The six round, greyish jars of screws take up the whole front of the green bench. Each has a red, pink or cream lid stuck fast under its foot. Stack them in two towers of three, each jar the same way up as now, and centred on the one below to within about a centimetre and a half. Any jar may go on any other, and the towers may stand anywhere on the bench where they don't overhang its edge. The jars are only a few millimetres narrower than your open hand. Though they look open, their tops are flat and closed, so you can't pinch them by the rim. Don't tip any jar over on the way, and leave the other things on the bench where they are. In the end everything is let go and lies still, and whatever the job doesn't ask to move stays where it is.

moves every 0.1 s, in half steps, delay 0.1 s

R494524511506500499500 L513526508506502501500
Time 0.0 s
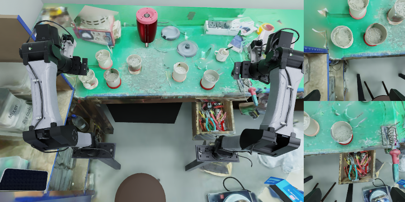C563 R602650357505588547600499492092 L419654364503588548600499496092

R486550522510500500500 L525552517512504500500
R488544522513500498500 L523546516512504500500
R485532536523500496500 L528532525522504500500
R486528546531502496500 L528528536531502499500
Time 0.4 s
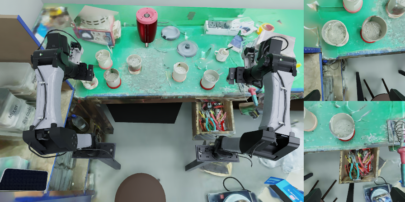C563 R600660358503590544600500493092 L423665365505589546600498492092

R481542547533502496500 L536546535531504499500
R482546554533502496500 L538548539531504497500
R483542562537504497500 L536544547535502498500
R484538564539504497500 L536542549537502497500
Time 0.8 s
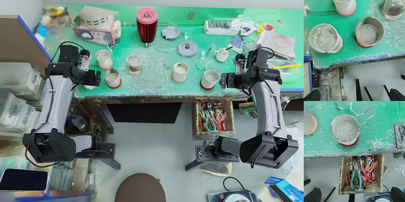C563 R597672361503586550600499495092 L428677367508586551599498488092

R484536564539504497500 L535540551537502497500
R484532566541504497500 L535536553538502495500
R486526565539504497500 L533528553538502495500
R492506555535504498500 L526508545533500496500
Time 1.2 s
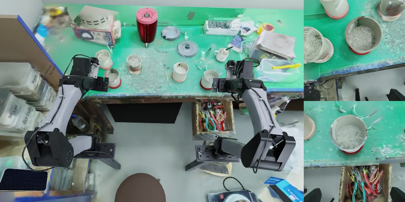C563 R593685366503582558600499495092 L434691371511581558599499484092

R495496552533504498500 L523498543529498495500
R495494550529504497500 L519494540527498497500
R491504541523504498500 L519504532521498496500
R492506535518504499500 L516510525517498497500
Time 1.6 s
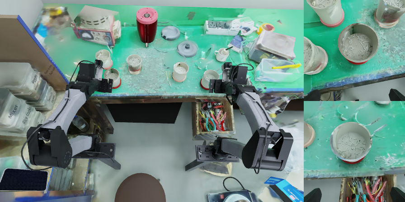C563 R592690370504576565600498495092 L437695376512575565598499482092

R494506531516504501500 L514508525513498496500
R497504528514504501500 L512506523511498498500
R495502528512502500500 L511506520511498498500
R495502526512502500500 L511506516509498497500
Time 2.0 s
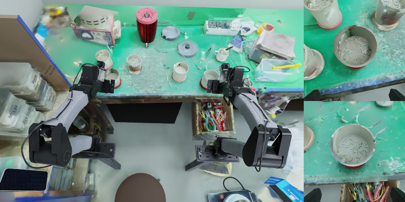C563 R591693372505573568600498495092 L439698378513573568598499482092

R494504523512502500500 L509508516509498497500
R494504521510502500500 L509508516509498497500
R494498519510502500500 L508504514507498497500
R497492518510504500500 L506498511507498497500
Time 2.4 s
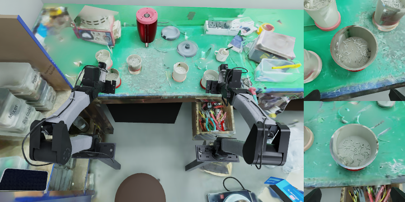C563 R591695374505572569600498495092 L440700379513572569598500482092

R499490514508504501500 L506492509507496497500
R498490512508504501500 L505492507507498497500
R498492512506502501500 L505494507
R498490512506502501500 L503496505
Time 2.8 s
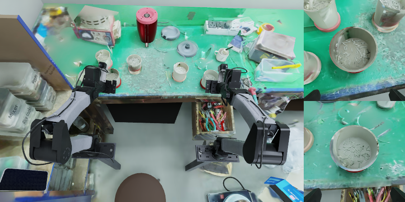C563 R591695374505571570600498495092 L440700379513571569598499482092

R498492510 L503494505
R499494508 L504496503
R499496506 L502496502
R499496504
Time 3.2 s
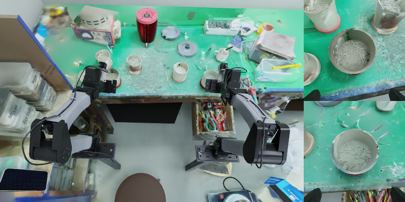C563 R590695375505570571600499494092 L441700380514569571598499482092

hold
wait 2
R501516518 L499518516
R499532536 L502534535500498502500
R500550555 L504554554
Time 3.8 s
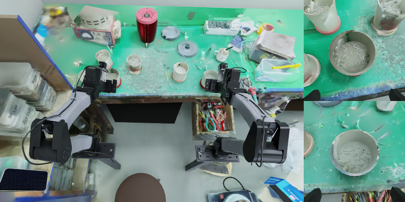C563 R590696376505571571600499494092 L441701381513569571598499482092

R501548563 L505560560
R503532564508500499500 L507546560
R503506551513500498500 L506518548509500497500
R503492551514500499500 L506506546509500497500
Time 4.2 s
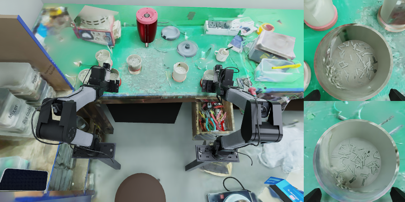C563 R590708382505574567600499494092 L442712387512573568599500483092

R501490549514498499500 L506502546509500497500
R502500545510498500500 L506510544507500497500
R501504537508498499500 L504506543507500497500
R502500533506498499500 L504494543509500497500
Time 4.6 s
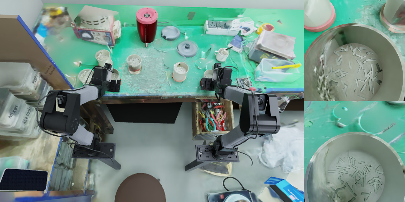C563 R591710388505572569600499494092 L442717390512572568599500483092

R501496531506498499500 L505490542509500497500
R501496529506498499500 L505490540507500497500
R501498527 L503494537506500499500
R502502525 L504498535
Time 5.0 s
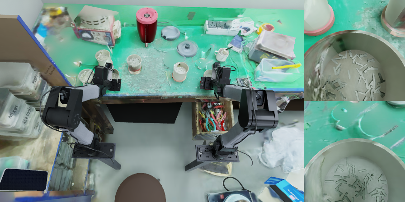C563 R591712390506571570600499493092 L443718393512571569599500483092

R500498522 L503496531
R501492518 L501492527
R499488514 L502486525
R499488514 L502484525
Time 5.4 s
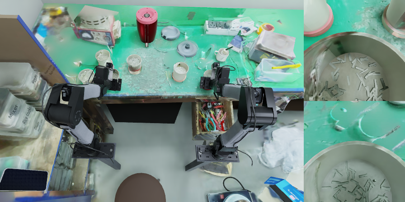C563 R591714392506571570600499493092 L443719395512571569599500483092

R500490512 L502486523
R500490512 L500488522
R499492508 L499492516
R499498504 L499498508
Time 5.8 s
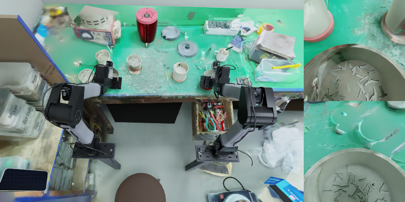C563 R591712393506570571600499493092 L443718397513570571599500483092

hold
hold
hold
hold
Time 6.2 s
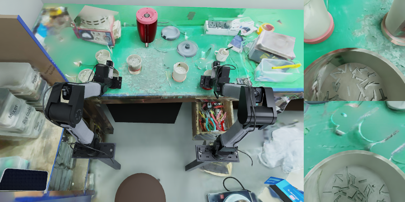C563 R591712393506570571600499493092 L443718398513570571599500483092

hold
R500498500500500500495 L500500500500500500495
R500498500500500500495 L500500500500500500495
R500500500500500500495 L502500500500500500495
R500500500500500500495 L500500500500500500495
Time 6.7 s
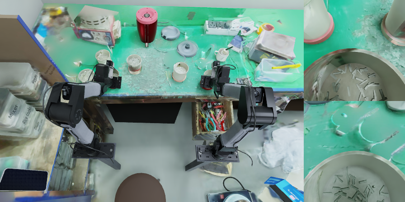C563 R591712393506570571600498494087 L443718398513570571599500483087

R500500500500500500495 L500500500500500500495
R500500500500500500495 L500500500500500498495
R500500500500500500495
R500500500500500500495
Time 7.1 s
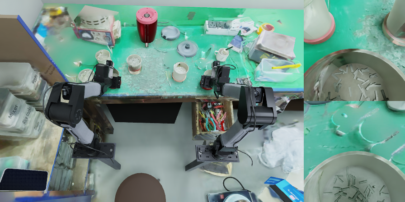C563 R591712393505570571600498494085 L443718398512570571599500483083

R500500500500500500508
R498478500 L502480500
R496456501500496500500 L502460502500498498508
R483422505500492500500 L496424509
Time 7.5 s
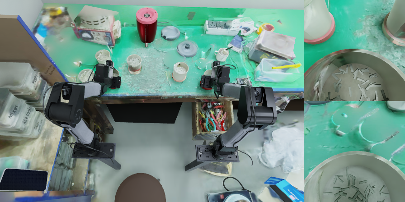C563 R591712393505570571600498494085 L443718398512570571599500483083

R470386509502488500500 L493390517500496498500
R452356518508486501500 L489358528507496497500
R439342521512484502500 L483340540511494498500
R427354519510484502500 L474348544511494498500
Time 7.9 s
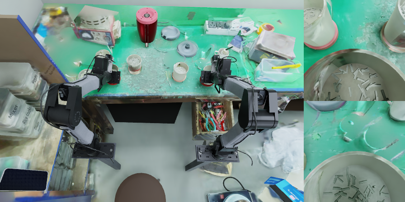C563 R587700396503571570600498499085 L443708401511572568599500484083

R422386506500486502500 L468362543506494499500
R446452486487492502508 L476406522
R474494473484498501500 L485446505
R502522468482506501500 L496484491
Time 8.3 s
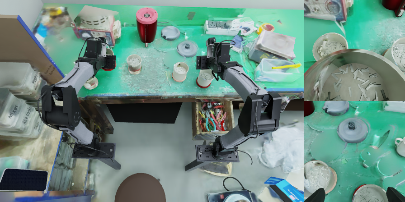C563 R575679403495564577600498509082 L439689409509569572599500489083

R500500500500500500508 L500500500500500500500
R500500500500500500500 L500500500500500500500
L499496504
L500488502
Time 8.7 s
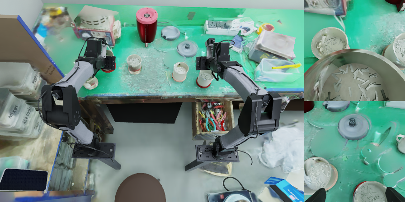C563 R575680402495566575600498509080 L439691408508572569599499489083

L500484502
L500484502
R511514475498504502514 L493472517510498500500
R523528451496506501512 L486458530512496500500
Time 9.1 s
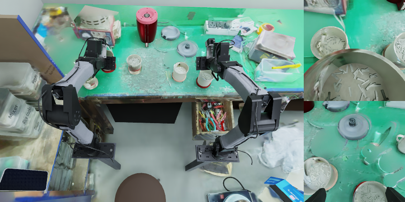C563 R575680402495566575600498509082 L439691408508572569599499489083

R523528451496506501507 L486458530512496500500
R528526438498508502500 L477454549512492500500
R536518437502512502500 L469454559512490500500
R541524428500514502500 L464458567510488500500
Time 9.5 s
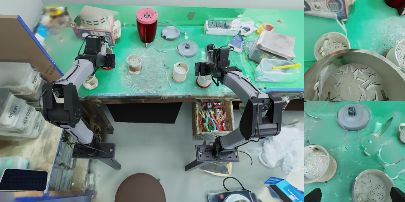C563 R576686395495569572600498508092 L438689412507571570600499490083

R534516445500512502500 L468464551508490499500
R530514457502512502500 L472470542506492499500
R527516462502510502500 L477476536506492501500
R528522458502510502500 L477478538506492501500
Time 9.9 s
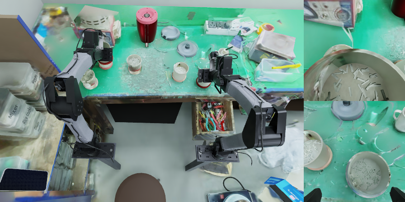C563 R580689387498570572600498506092 L434687420505570571600499494083

R525518464502510502500 L477478535506492501500
R522512469502508502500 L479476529506492499500
R519508475502508502500 L479474527508492499500
R518508477502508502500 L479474525508492499500
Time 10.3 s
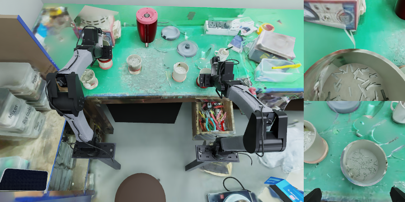C563 R582692383499570571600498503092 L432688424504571571600499495083

R517510475502508502500 L481474525508494499500
R517512475502508502500 L481474525508494499500
R517510475502506502500 L482472523508494499500
R516506480502506502500 L484472520508494501500
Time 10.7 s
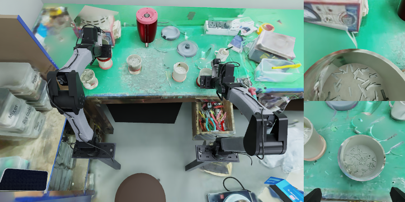C563 R583694381500570571600498502092 L431689426503571571600499496083

R513502484502506502500 L487472516508494501500
R510502488 L488472512508494499500
R510502488 L488472510508494499500
R508502487 L488474510508496499500
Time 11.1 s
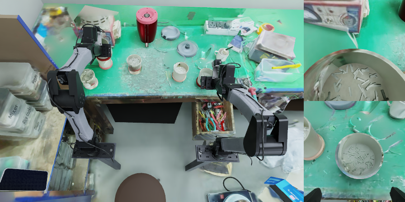C563 R584694380500570571600498502092 L431689427503570571600499496083

R508502487 L488474510506496501500
R508502489 L490474510506496501500
R505500493 L492478509506496501500
R503502496 L495490503
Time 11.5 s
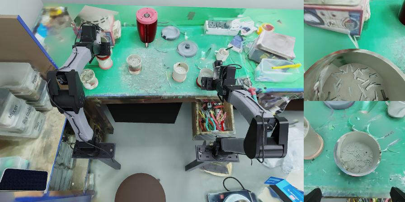C563 R585694379501570572600498500092 L430686428502569572600499498083

hold
hold
hold
hold
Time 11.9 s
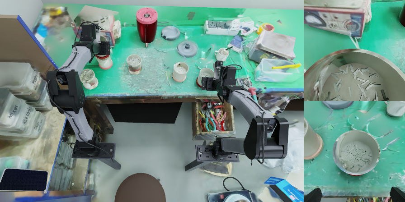C563 R585694379501570572600499499092 L429685428501569573600499499083

hold
R501520516 L496502509498500500500
R504538535 L490504521
R504558554 L487516528
R503570560 L487530528
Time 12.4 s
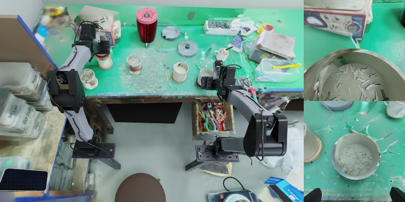C563 R585697381502569572600499499092 L428685430501568573600500499083

R499556559 L492540523
R499526549 L498528520
R499512549508500499500 L503516519
R499508549508498499500 L505508517504504499500
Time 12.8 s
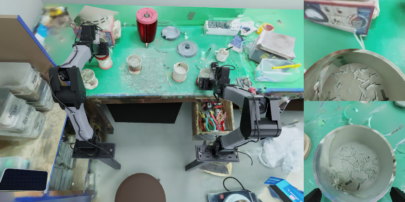C563 R586707387502572570600499498092 L426692431499571570600500501083

R499514549 L505510515506504499500
R498512544 L506516513504504499500
R499506540 L506522511
R499504538 L505528507
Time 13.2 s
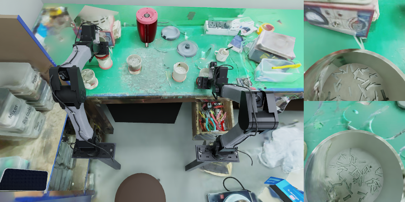C563 R586710390502571570600499498092 L426691433499570572600500501083

R498506534 L506532503
R498508532 L506536501
R498510532 L506538499
R499506530 L506538499
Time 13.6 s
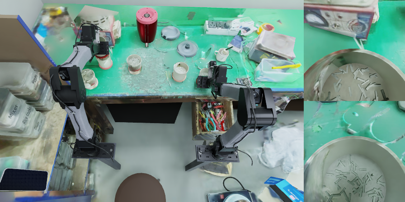C563 R586712393502570571600499498092 L426691434499569573600500501083

R497504526 L506534499
R498500520 L506530499
R498500520 L506528499
R497500518 L506528499
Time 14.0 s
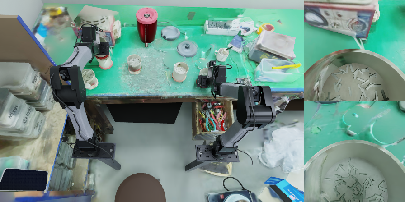C563 R586712394502570571600499498092 L426692434499569573600500501083

R497500518 L506528499
R497500514 L505526497
R497502508 L504516499
R498502502 L504504501
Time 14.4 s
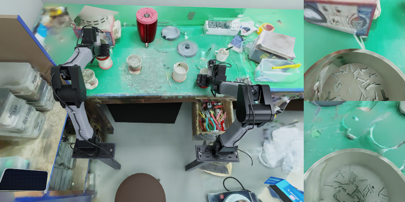C563 R586712396502570572600499498092 L426696433499570572600500501083

hold
hold
hold
L502504498
L502508498
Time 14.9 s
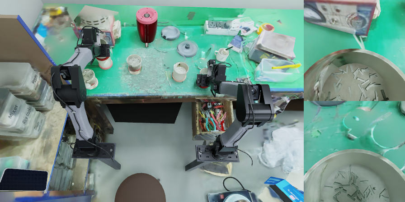C563 R586712396502570572600499499092 L426696433500570572600499501083

L502512498
L502516498
L503520496
L503524494
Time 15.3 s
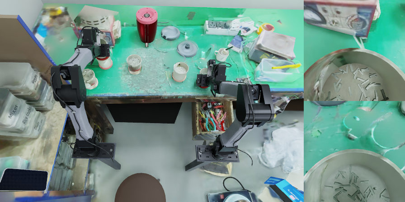C563 R586712397502570572600499499092 L426696434500568573600499501083

L503524492
L500500500500500500500
L500500500
hold
